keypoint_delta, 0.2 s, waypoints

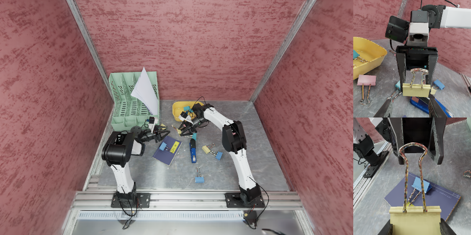R 34 768 477, -84 37 -41, -27 37 89, 48. L -49 739 472, 94 -2 34, 30 -40 -86, 43. Camera 886, 1 79 61, 100 -1 0

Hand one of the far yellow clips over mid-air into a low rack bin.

R499495500495503512502493489 L507495495499503498503494492
